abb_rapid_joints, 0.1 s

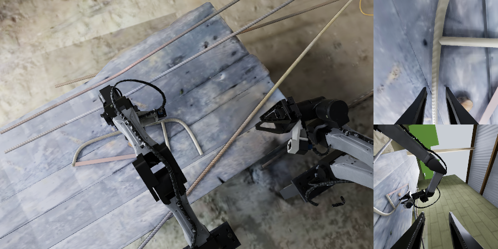R joints 2 63 16 76 -73 -55, 214 -62 283, 23 96 14, 10 -17 98, 44. L joints 2 135 107 -61 12 107, 457 214 16, 3 -20 -98, -97 25 -8, 35. Camera 64 263 1253, 25 -15 -96, -51 -86 0
T_ROB_R: MoveAbsJ [2.3,62.7,15.6,75.7,-72.5,-55.1], vmax, fine, tool0;
T_ROB_R: g_MoveTo 43.9;
T_ROB_L: MoveAbsJ [2.3,134.9,107.3,-61.2,11.8,107.1], vmax, fine, tool0;
T_ROB_L: g_MoveTo 35.1;

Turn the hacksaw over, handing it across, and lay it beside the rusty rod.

T_ROB_L: MoveAbsJ [2.2,135.0,107.4,-61.2,11.8,107.3], vmax, fine, tool0;
T_ROB_L: g_MoveTo 0.0;
